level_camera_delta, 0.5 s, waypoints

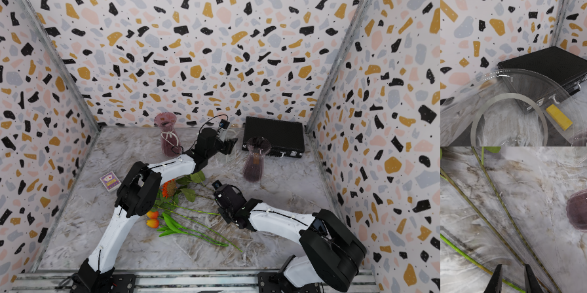R 55 814 403, -9 79 60, 79 -30 53, 24. L 57 741 690, 59 24 77, 80 0 -61, 63. Camera 888, 1 76 65, 100 -2 0

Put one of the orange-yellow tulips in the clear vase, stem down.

R445495481487486495499 L467408486513510489460
